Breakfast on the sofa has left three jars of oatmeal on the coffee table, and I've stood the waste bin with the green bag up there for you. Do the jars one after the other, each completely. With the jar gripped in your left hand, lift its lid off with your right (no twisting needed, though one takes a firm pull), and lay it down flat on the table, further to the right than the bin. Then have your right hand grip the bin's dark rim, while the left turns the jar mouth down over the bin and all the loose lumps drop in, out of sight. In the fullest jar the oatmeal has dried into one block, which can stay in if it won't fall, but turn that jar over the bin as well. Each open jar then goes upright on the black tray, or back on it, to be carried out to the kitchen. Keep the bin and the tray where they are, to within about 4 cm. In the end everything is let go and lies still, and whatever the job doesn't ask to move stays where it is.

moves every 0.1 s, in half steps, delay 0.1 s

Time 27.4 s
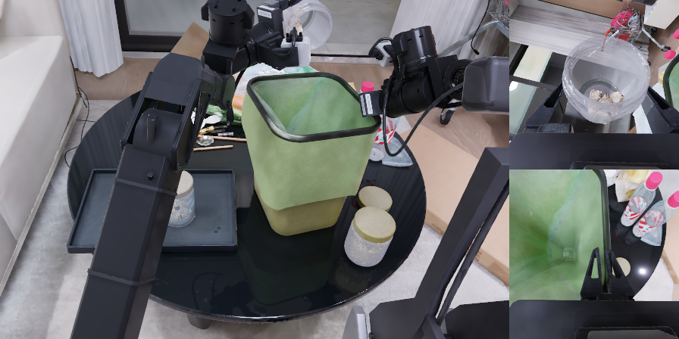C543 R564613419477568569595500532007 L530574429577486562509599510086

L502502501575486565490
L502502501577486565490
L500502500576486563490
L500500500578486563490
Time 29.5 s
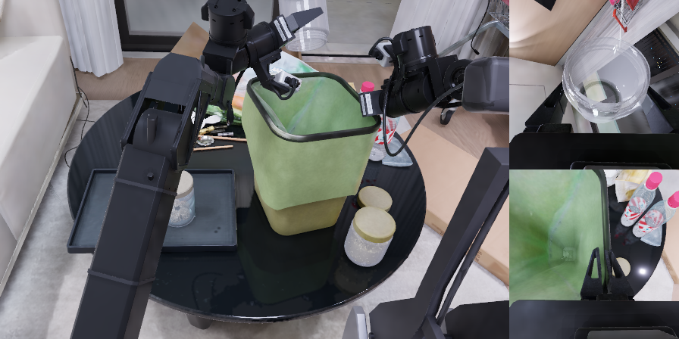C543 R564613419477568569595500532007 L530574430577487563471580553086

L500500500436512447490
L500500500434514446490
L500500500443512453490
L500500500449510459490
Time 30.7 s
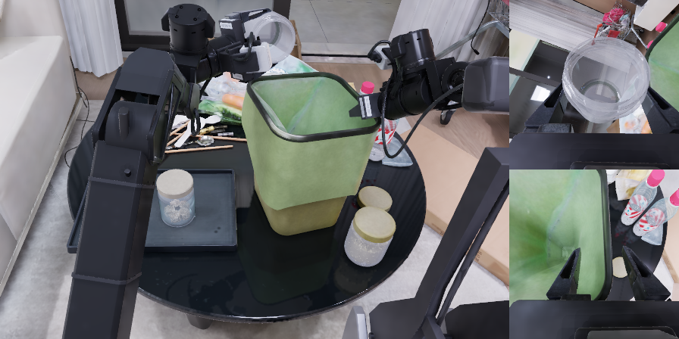C543 R564614419477569569595499532057 L512583427577495563525594477086

R501480496 L430530491481498495490
R503470490 L430534489479498494490
R503464490 L435532488481498495490
R501460488502498501500 L434534490481498495490
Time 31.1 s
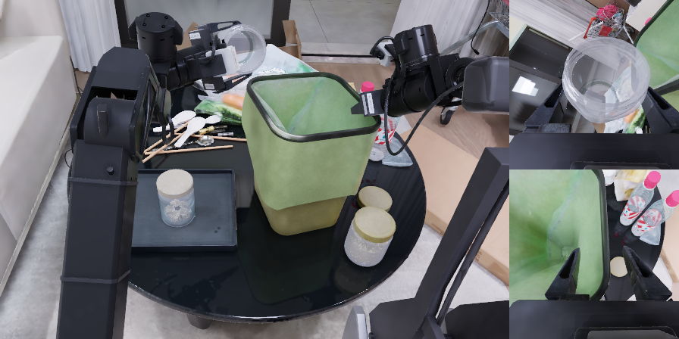C543 R565610418477568569595499532058 L499589425576500565530589465086

R500460484502496501500 L432536490479498492490
R502462484 L434534490481498493490
R501464480501492502500 L434540490479498494490
R501466473503488503500 L434544490477496494490
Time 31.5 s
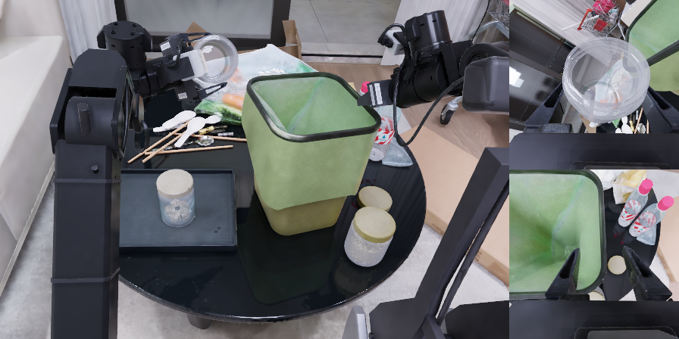C543 R565604415475568569594500534058 L487594423576505565534582454086

R504470472504488501500 L436544491477496494490
R506474471504486501500 L435548488475496491490
R505476468503484503500 L435548488474496491490
R505478468503484503500 L437548489475496493490
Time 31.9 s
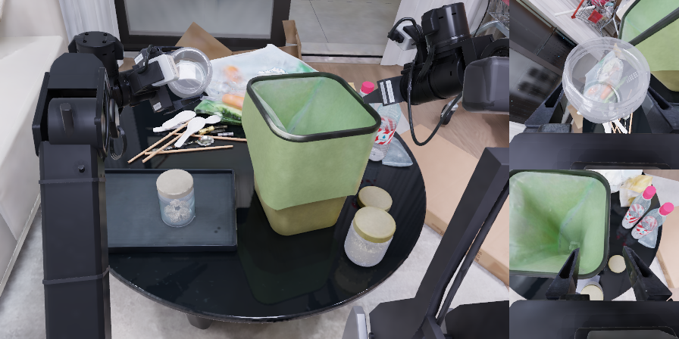C543 R565600409468566568590500544058 L475602421575511565539572443086

R508480471503484503540 L438548491475496491490
R508482471503484503540 L438548491475496491490
R508484471504486501529 L440548492475494491490
R506484472504486501510 L441550490475494491490
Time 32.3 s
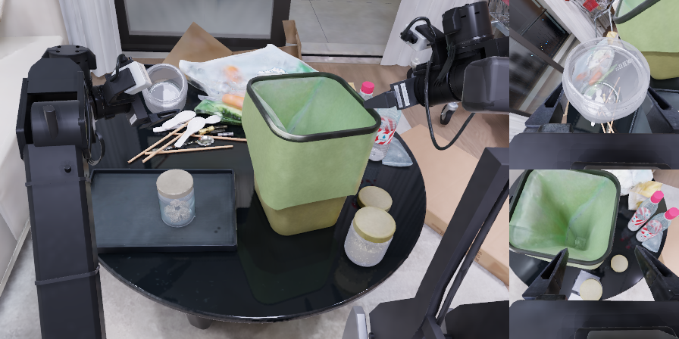C543 R566596404459564565585500553098 L463611420573518566545559433086

R504484472503486503500 L443552488475494491490
R507484475503488503500 L446550491475494491490
R507484475503488503500 L451556490474494491490
R505484474503486503500 L453560491474492489490
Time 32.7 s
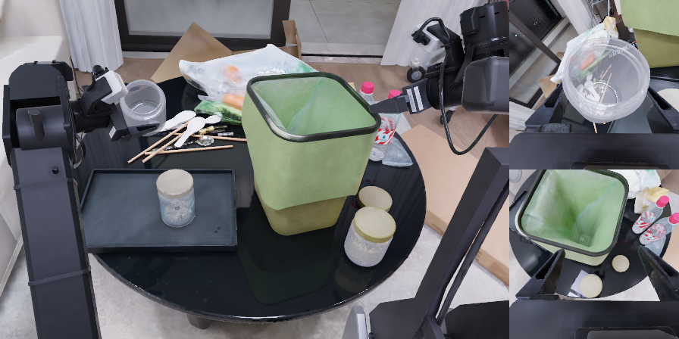C543 R567594399452562562579500561100 L453620418571525566551545427086

R504486478503488503500 L459554491476494489490
R505488481504490501500 L463560492474492489490
R505488481504490501500 L467562493472492488490
R503490482501490502500 L471556494477492492490
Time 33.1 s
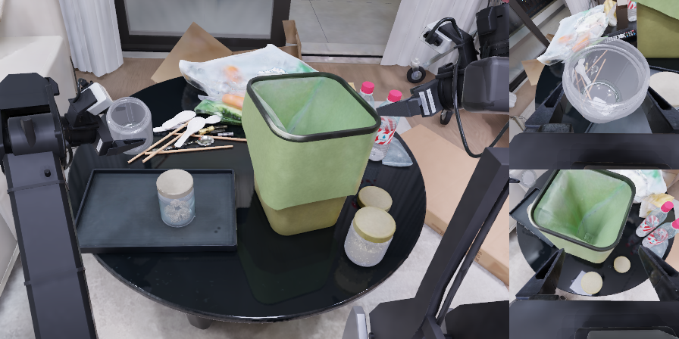C543 R567592395447560559574499567100 L446631417570531565558528424086

R505490483501492502500 L469560493476490489490
R505490483501492502500 L467564491474490489490
R504492485501492502500 L471560492476490489490
R503492488502492501500 L473564493480492490490
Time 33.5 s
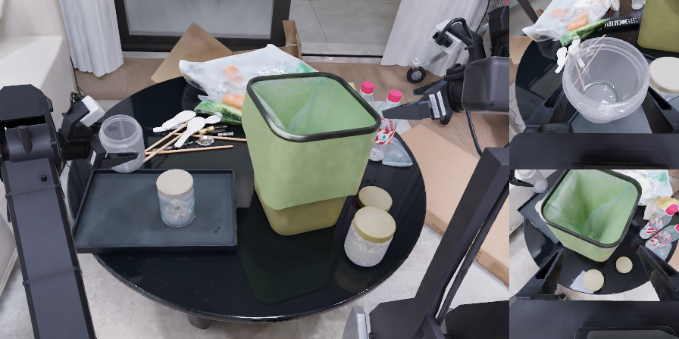C543 R568590392442559557570500571100 L440643416567538564565513425086

R503494488502494501500 L477566494482492491490
R501494488501494502500 L479566494483492493490
R502496492 L486546492487496494490
R501496496 L493534494493498496490
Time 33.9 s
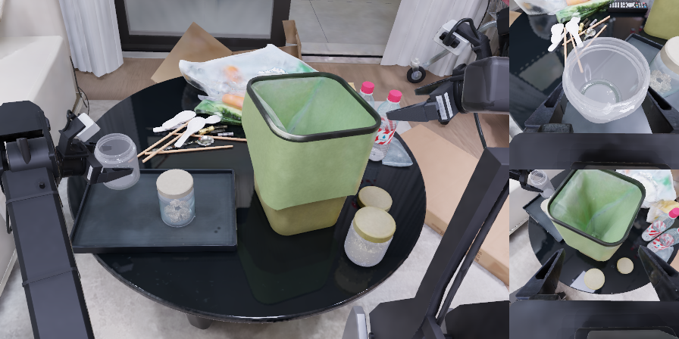C543 R568589390440558555568500574100 L437654415565542563568502427086

R501496496 L495530496
R500496494500496500500 L497534497
R500498494 L497534495495498495490
L499526496
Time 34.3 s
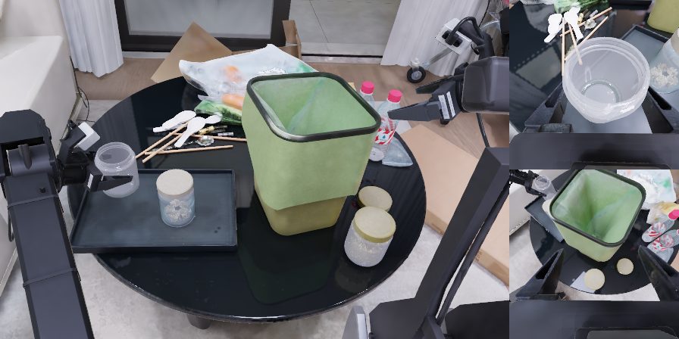C543 R568589389439558554567500575100 L436660415565542563569501428086

R501498496 L499518498
R501496496 L499516498
R501498496 L499520496
R501498496502498501500 L501520496
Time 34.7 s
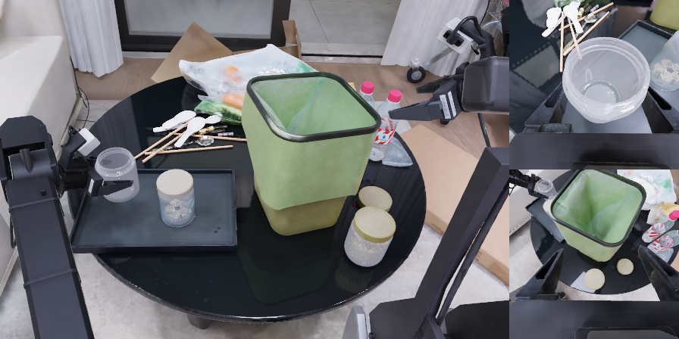C543 R568588389439557555567500575100 L436663415565542563569501428086

L501516496
L501510496
L501504498
L501504498
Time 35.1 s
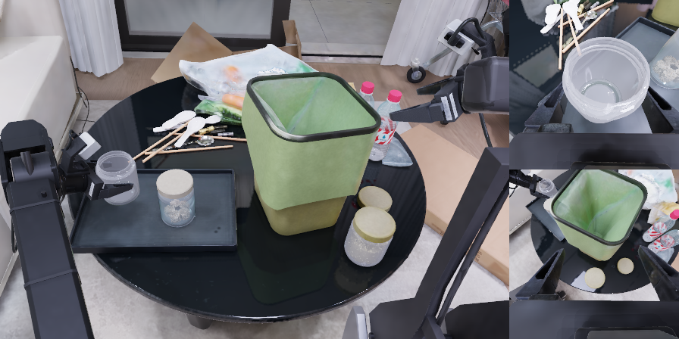C543 R568588389439558554566500575100 L435664415565542563569501428086

L501504496
L504504495
L504504495
L503504497
L501502496
L501502496
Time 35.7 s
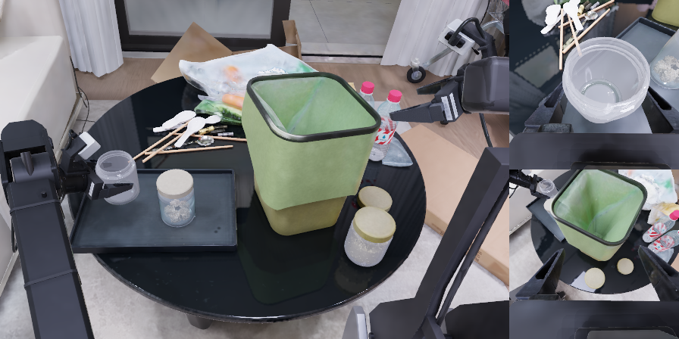C543 R568588389439558554566500575100 L436664415565542563569501428086

hold
hold
L500502500498500499516
L500502500498500499516
L500502500498500499513
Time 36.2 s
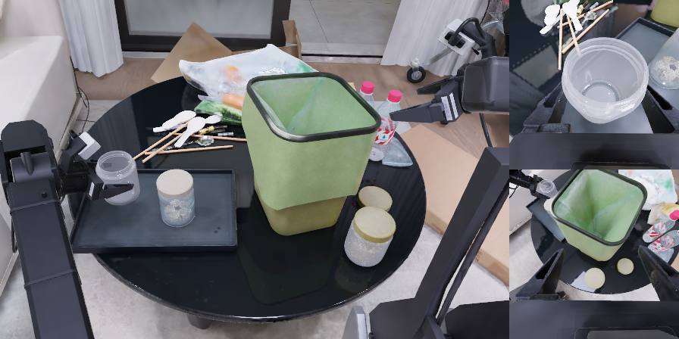C543 R568588389439558554566500575100 L436664415566542563569501428098

hold
hold
hold
hold
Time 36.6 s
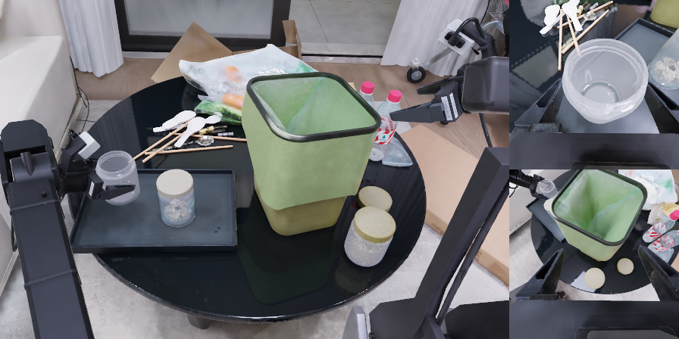C543 R568588389439558554566500575100 L436664415566542563569500428100

L485474486
L472446474
L460422466
L458416464502496501500
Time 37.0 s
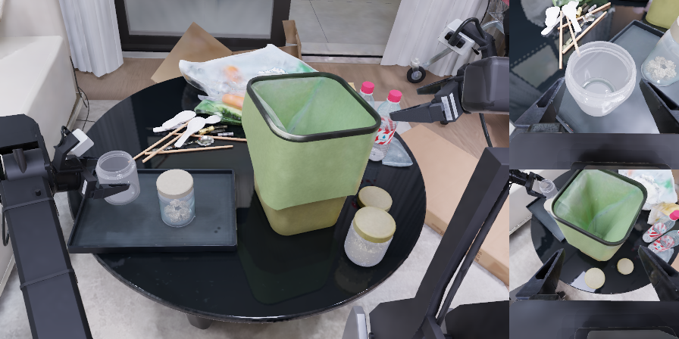C543 R568588389439558554566500575100 L432656411566542562569500427100

L480438467500492500500
L497456472500490500500
L514482479498490499500
L519496484498490499500
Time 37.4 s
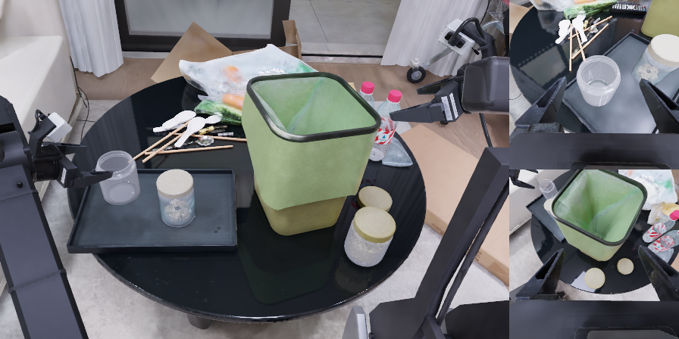C543 R568588389439558554566500575100 L429645406561542567573501432100

L525502486498492499500
L528504489498494499500
L537502487500496500500
L544500483500494500500
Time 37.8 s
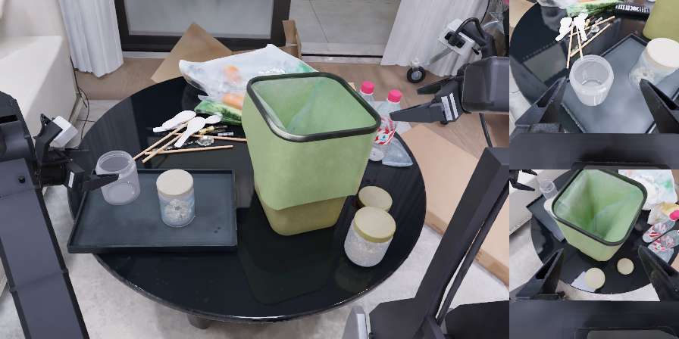C543 R568588389439558554566500575100 L433646404558542570577501436100

L561502475
L573502470500496500500
L576504467498496499500
L576504467
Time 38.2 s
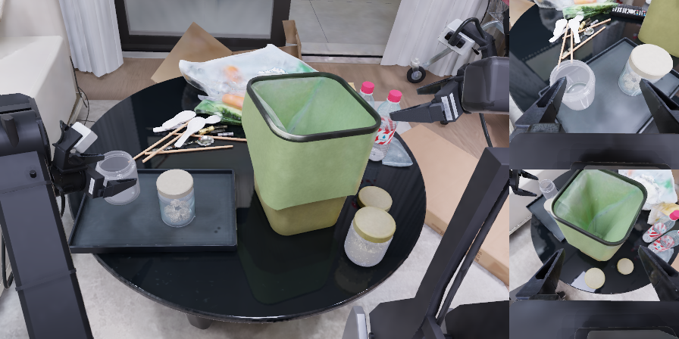C543 R568588389439558554566500575100 L444646399555542573580500440100

L550502478
L543500481500500500500
L542500483
L547502480
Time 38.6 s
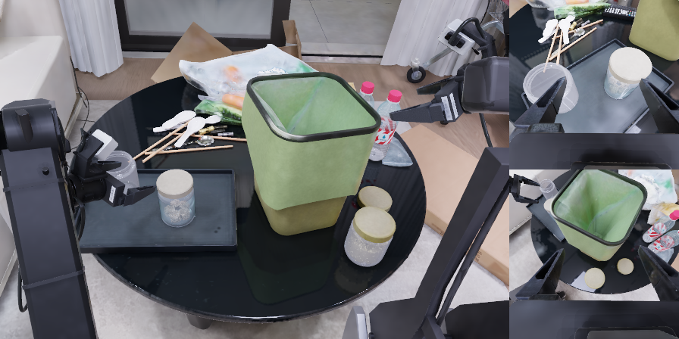C543 R568588389439558554566500575100 L453646396554542573580501441100

L533502486498500499500
L524502488
L524500490
L528500489
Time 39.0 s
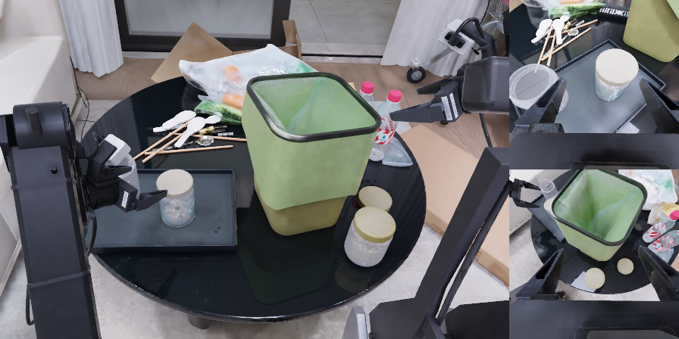C543 R568588389439558554566500575100 L458646393554542573581500441100

L523500492
L519500493
L514500496
L514500494
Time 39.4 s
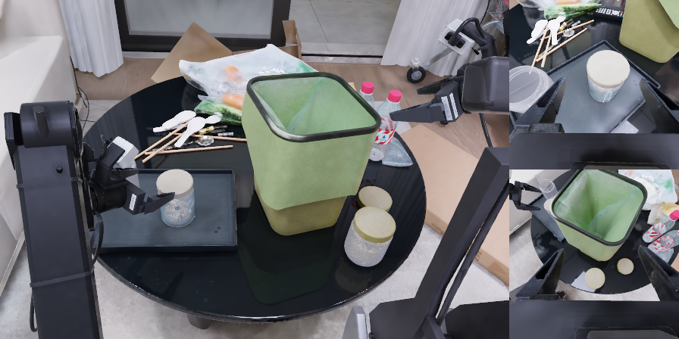C543 R568588389439558554566500575100 L461646392554542573580500441100

L516500494
L517500492
L512500495
L507500498
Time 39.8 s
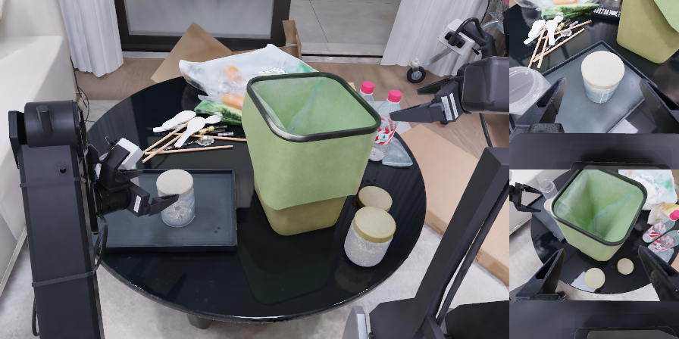C543 R568588389439558554566500575100 L463646391554542573580500440100

hold
L504500499
hold
hold
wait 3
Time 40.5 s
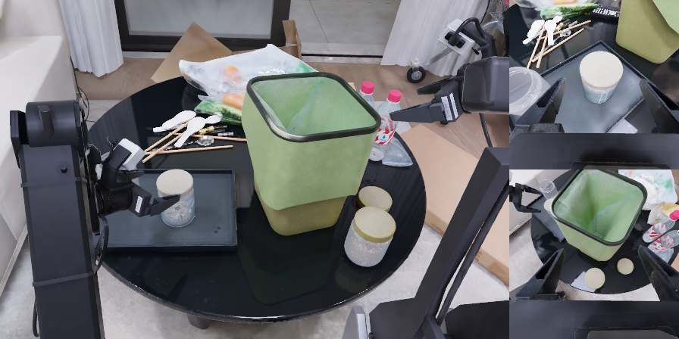C543 R568588389439558554566500575100 L463646391554542573580500441100

hold
L507518510
L516538523
L524554527
L524556532
L522552533
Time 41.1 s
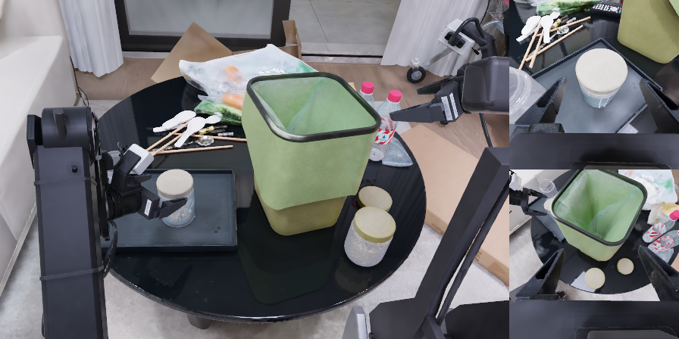C543 R568588389439558554566500575100 L467654396554543573581500441100

L522552531
L518542526
L515534521
L507516512502498501460
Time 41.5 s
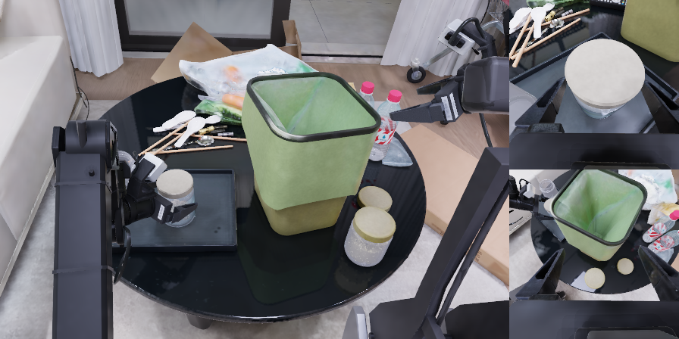C543 R568588389439558554566500575100 L471662401554543573581499441100

L502506507502500501460
L499502502500500500465
L498502501500500500478
L499500502502500501478
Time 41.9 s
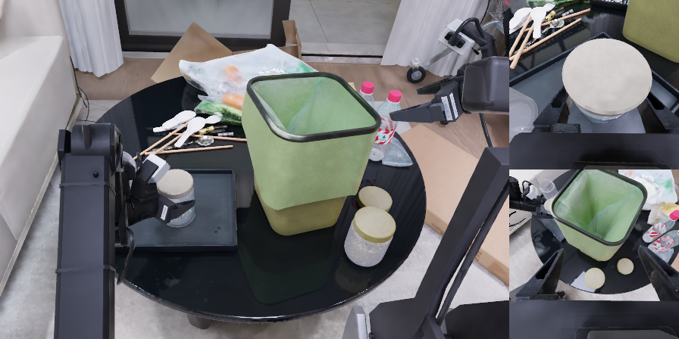C543 R568588389439558554566500575100 L471663401553542573581500441075

L500502500500500500478
R495502496498496499500 L500474500
R490502493498494499500 L501446498
R486502490500492500500 L513426491502508501490
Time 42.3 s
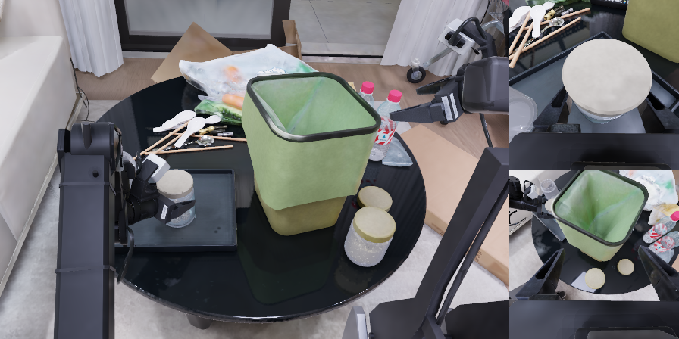C543 R568588388438557553565500576100 L471661401553544572581498442075

R487502488500492500500 L527416487503514503490
R485502487498492499500 L533420480501514502490
R488504490499494498500 L525442486504510501490
R484502489499492498500 L531452479504514501490
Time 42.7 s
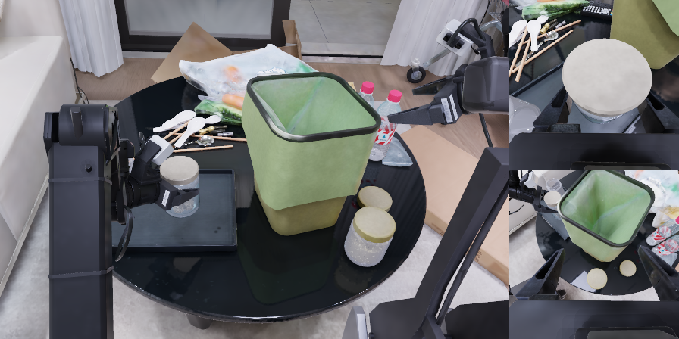C543 R566588386435557550561499579100 L476647398558544568576500436075

R481504486498490499500 L540454469499518502490
R477504485498490499500 L551440466499522502490
R484508489498492499500 L536448481504516501490
R479506486499490498500 L534452481504514501490
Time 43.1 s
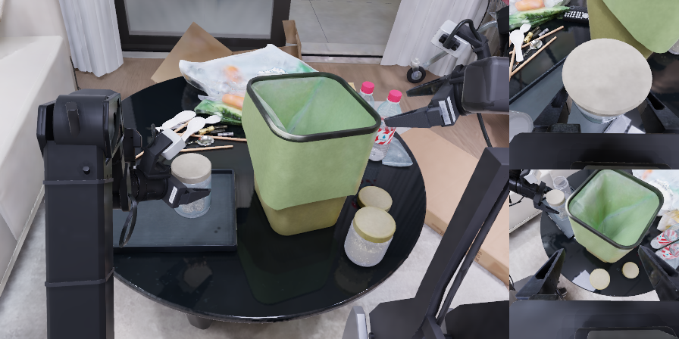C543 R563588384433558546556499583100 L483641391565547560569498427075

R476506481497488497500 L541452472501518502490
R469506477497484497500 L553440467501524502490
R464506473499480498500 L555438467503524503490
R459508470498478499500 L555442467503524503490
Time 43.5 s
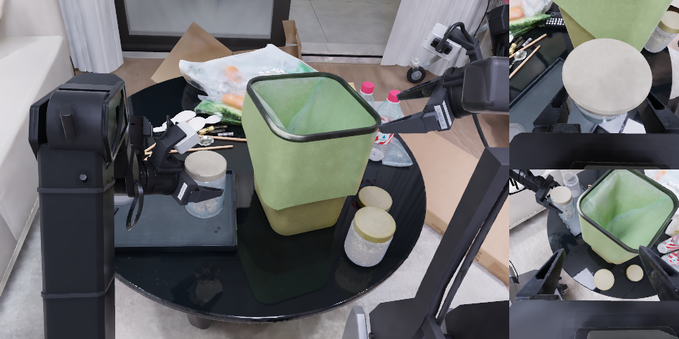C543 R558588380429559539548499588100 L491633385571550550559498419075

R472508480496486499500 L534460481504516501490
R474508480497486497500 L534462481504514501490
R466506474499482498500 L543460471501518502490
R456508465497478497500 L556452464503524503490
